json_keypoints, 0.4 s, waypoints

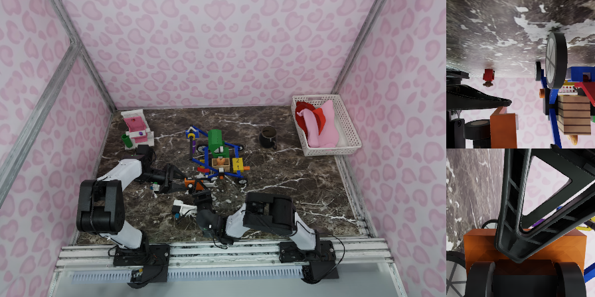R 227 99 114, 96 27 -6, 7 -3 100, 68. L 244 154 113, -1 -85 -53, 100 2 -5, 44. Camera -178 11 986, 55 -1 -83, -2 -100 0
{"right": {"points": [111.9, 66.8, 121.3, 224.2, 100.6, 70.6, 230.1, 98.4, 158.1]}, "left": {"points": [244.6, 256.1, 177.0, 275.6, 155.1, 111.7, 211.7, 153.6, 115.1]}}

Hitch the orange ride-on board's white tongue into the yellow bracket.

{"right": {"points": [111.9, 66.7, 121.3, 225.6, 100.0, 91.0, 228.7, 98.8, 137.6]}, "left": {"points": [240.7, 255.9, 177.8, 270.6, 153.8, 113.7, 206.3, 152.5, 118.2]}}
